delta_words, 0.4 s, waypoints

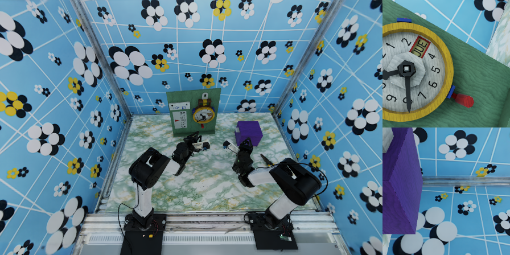R 304 721 493, 46 0 89, 1 -100 0, 29. L 32 735 551, 50 0 86, 43 87 -25, 34. Camera 893, -1 77 64, 100 2 0

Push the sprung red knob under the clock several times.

R right 0 open 1 L down 3 near 2 tipright 1 open 1
